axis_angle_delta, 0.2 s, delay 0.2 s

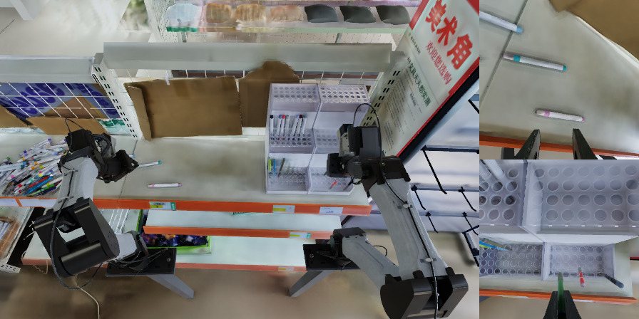R 228 -294 198, 57 4 -82, -2 -100 -6, 7. L 279 354 131, 50 -26 -83, 29 -85 44, 32. Camera -195 -2 888, 54 0 -84, -2 -100 -1

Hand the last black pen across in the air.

right position: -0.5 -0.6 -2.8; rotation: -0.56 0.41 0.72 3.9; gripper: 0.0
left position: 2.8 8.9 -3.1; rotation: -0.06 0.49 0.87 43.4; gripper: 3.3
